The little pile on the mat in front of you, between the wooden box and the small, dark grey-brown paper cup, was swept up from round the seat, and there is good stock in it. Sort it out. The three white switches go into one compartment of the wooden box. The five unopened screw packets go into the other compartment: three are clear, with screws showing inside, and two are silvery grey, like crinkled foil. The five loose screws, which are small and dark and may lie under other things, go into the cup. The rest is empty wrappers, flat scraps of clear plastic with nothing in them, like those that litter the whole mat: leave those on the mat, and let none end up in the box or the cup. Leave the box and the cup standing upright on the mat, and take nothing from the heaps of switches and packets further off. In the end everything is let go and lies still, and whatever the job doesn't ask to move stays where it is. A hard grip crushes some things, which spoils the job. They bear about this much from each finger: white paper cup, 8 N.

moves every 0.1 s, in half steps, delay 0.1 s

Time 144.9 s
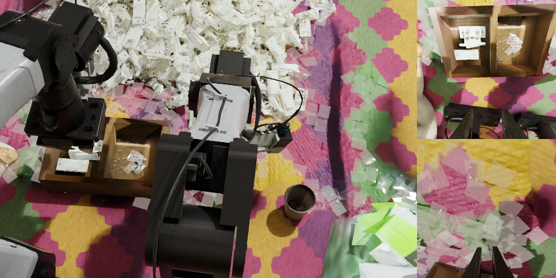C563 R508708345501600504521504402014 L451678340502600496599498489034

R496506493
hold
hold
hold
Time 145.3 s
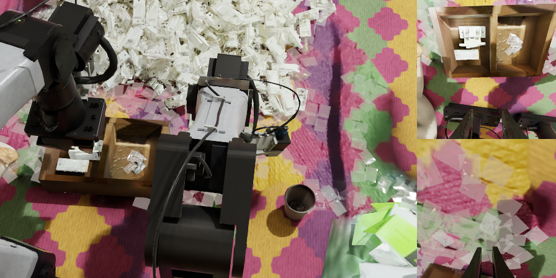C563 R507709344501600503522503402014 L451678340502600496599498489034

R494510495496498501500
R489520491490498501500
R490528488488498502500
R494532487486500502500
R500526487488502502500
R499522490490502501500
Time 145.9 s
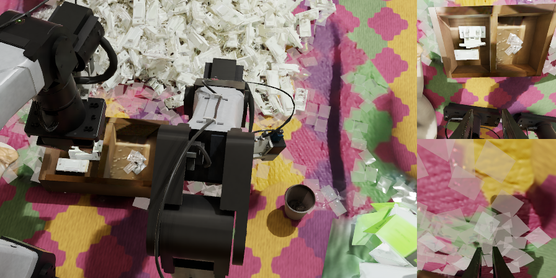C563 R506713342500600498523498403014 L451678340502600496599498489034

R500516492492500500500
R500512494494500502500
R501508496
R501506496
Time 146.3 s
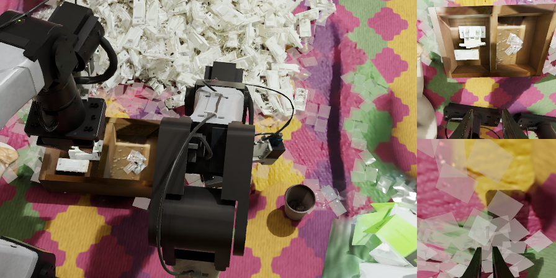C563 R506715341500600495522495403014 L451678340502600496599498489034

R501506496
R501506496
R501504496
hold
hold
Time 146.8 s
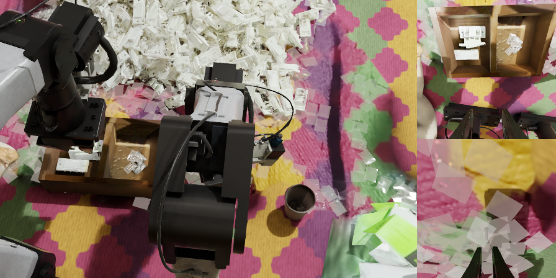C563 R506715341500600494523494403014 L451678340502600496599498489034

hold
R508500500
R515500502
R520500504502500499500
R523498507
R529500506
R532498509505502494500
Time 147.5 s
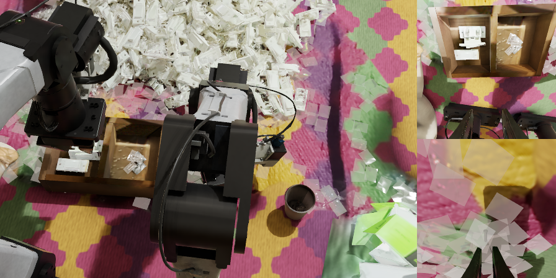C563 R507715341497600494523495403014 L451678340502600496599498489034

R528500508505502494500
R523502506502502493500
R518500503502500493500
R516500504500500494500
